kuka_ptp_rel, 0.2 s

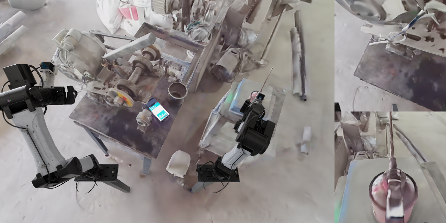R joints -32 97 27 53 0 -2, 362 -536 106, 81 -51 -29, -53 -85 2, 55. L joints 24 70 105 -88 16 19, 238 368 366, 63 -1 -78, 0 -100 1, 95. Camera -171 -41 978, 48 -1 -88, 0 -100 1

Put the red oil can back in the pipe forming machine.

R: PTP_REL {A1 -0.04, A2 -0.06, A3 -0.10, A4 0.01, A5 -0.02, A6 -0.01}
R: GRIP(55.9)
